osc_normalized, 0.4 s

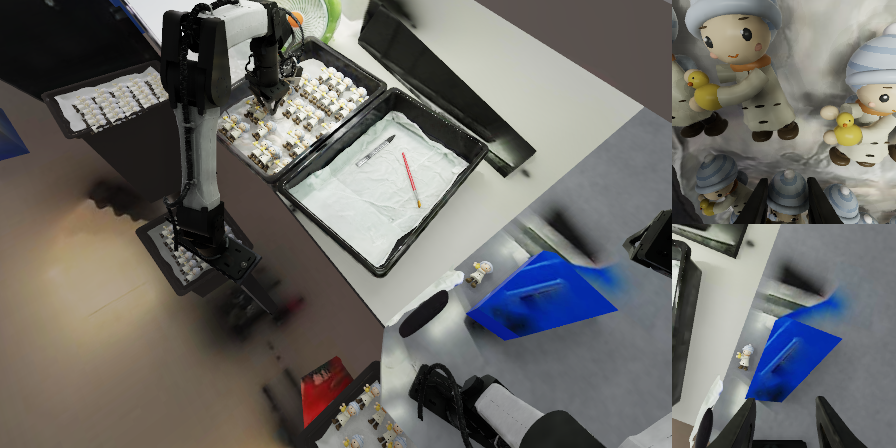R 272 -352 314, 46 1 -89, 0 -100 -1, 43. L 385 436 61, -11 8 -99, -19 -98 -5, 28. Camera -84 -76 715, 37 23 -90, 53 -85 0

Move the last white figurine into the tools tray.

[0.000, 0.000, 0.000, 0.000, 0.000, 0.000, 0.10, -0.002, 0.001, 0.001, -0.005, 0.000, 0.001, 1.00]
